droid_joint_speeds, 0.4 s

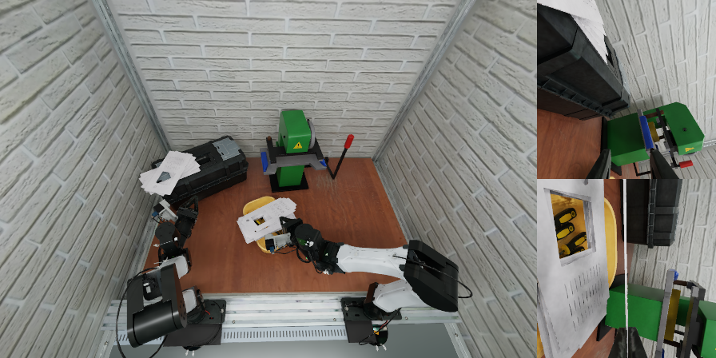R joints 59 83 36 25 27 -79, 280 2 157, 81 46 -36, 32 17 93, 2. L joints 19 72 11 61 30 -71, 340 334 197, 98 -19 0, -6 -33 94, 31. Camera -105 83 900, 62 -3 -79, -2 -100 3

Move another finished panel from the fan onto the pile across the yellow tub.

[0.00, 0.00, 0.00, 0.00, 0.00, 0.00, 1.00, 0.55, 0.41, 0.16, 0.24, 0.12, 0.21, 0.67]
